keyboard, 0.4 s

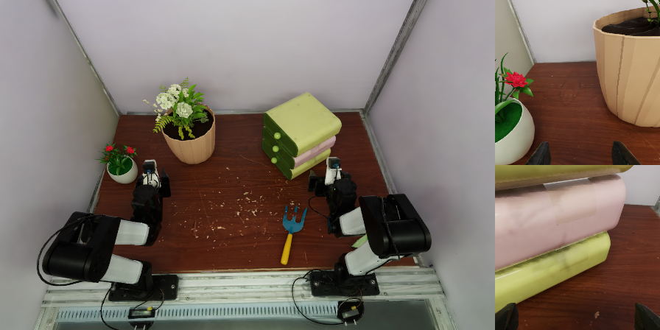R 272 827 519, -2 34 94, 100 -4 3, 89. L -323 786 498, -19 18 96, 98 14 17, 46. Camera 920, -1 83 56, 100 1 0

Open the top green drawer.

L> d47 r21 w3 k3 e10 l1 x1
